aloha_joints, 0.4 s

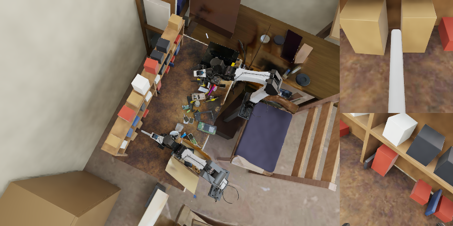R joints 0 88 64 -3 -18 -33, 469 -260 237, 85 30 -43, 47 -81 36, 74. L joints -13 115 67 15 -10 -6, 537 211 99, 85 -3 -52, -3 -100 0, 12. Camera 386 287 1325, 10 -22 -97, -91 -41 0
[-0.234, 2.002, 1.178, 0.263, -0.175, -0.112, 0.13, -0.005, 1.538, 1.108, -0.048, -0.309, -0.570, 0.79]

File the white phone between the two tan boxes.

[-0.236, 2.002, 1.151, 0.340, -0.213, -0.118, 0.00, -0.015, 1.575, 1.121, -0.075, -0.274, -0.557, 0.78]
